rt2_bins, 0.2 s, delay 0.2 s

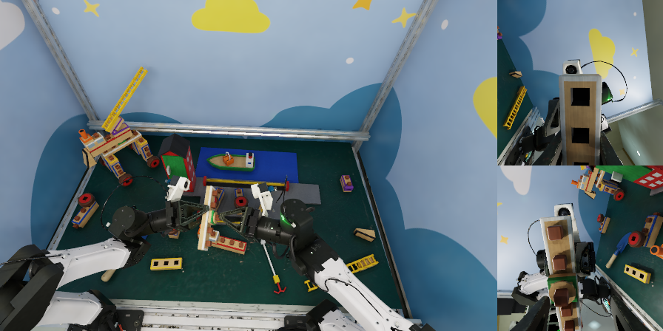R 205 -34 272, 27 95 -16, 22 -22 -95, 57. L 223 21 287, 15 -95 26, -27 21 94, 31. Camera -115 -76 901, 62 -1 -78, 3 -100 3

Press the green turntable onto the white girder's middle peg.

0 136 120 119 111 141 115 95 128 128 128 127 127 128 255
